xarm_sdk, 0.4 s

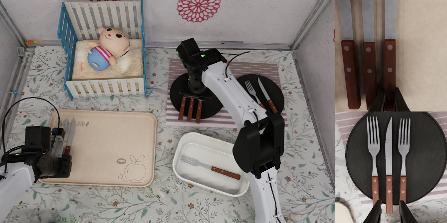R 458 -116 95, 20 -4 -98, -19 -98 1, 28. L 228 318 20, 25 -1 -97, -4 -100 0, 14. Camera 5 0 858, 45 -3 -89, -1 -100 3
right.set_servo_cartesian([458.2, -116.3, 94.8, 179.7, -11.8, -10.8])
right.set_gripper_position(259)
left.set_servo_cartesian([228.1, 317.5, 20.1, -180.0, -14.2, -2.3])
left.set_gripper_position(129)

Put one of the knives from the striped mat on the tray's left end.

right.set_gripper_position(253)
left.set_servo_cartesian([227.3, 317.2, 20.4, -179.9, -13.7, -2.3])
left.set_gripper_position(0)
